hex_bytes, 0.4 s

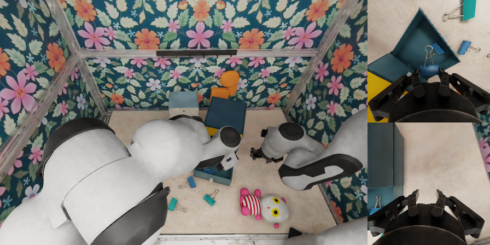R 362 791 440, 7 97 23, 96 0 -29, 51. L 123 772 455, -5 93 36, -86 14 -49, 48. Camera 889, -1 76 65, 100 1 0

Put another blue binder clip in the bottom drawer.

80080080080080080066D913827ACE81C7E587BE81
